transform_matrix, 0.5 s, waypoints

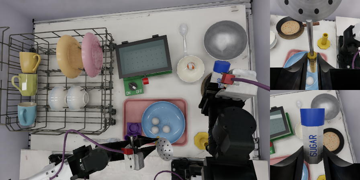R 332 -332 352, 83 -13 -54, -16 -99 0, 34. L 159 -159 260, 13 -97 -18, -99 -14 2, 16. Camera 288 -206 876, 8 19 -98, 0 -98 -19
right matrix: 0.529 -0.162 0.833 0.332 -0.090 -0.987 -0.135 -0.332 0.844 -0.003 -0.537 0.352; gripper: 0.034
left matrix: 0.040 -0.990 0.134 0.159 -0.174 -0.139 -0.975 -0.159 0.984 0.016 -0.178 0.260; gripper: 0.016

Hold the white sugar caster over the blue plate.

right matrix: 0.503 -0.198 0.841 0.341 -0.103 -0.980 -0.169 -0.334 0.858 -0.001 -0.513 0.358; gripper: 0.000
left matrix: -0.002 -1.000 -0.026 0.140 -0.152 0.026 -0.988 -0.229 0.988 0.002 -0.152 0.259; gripper: 0.000
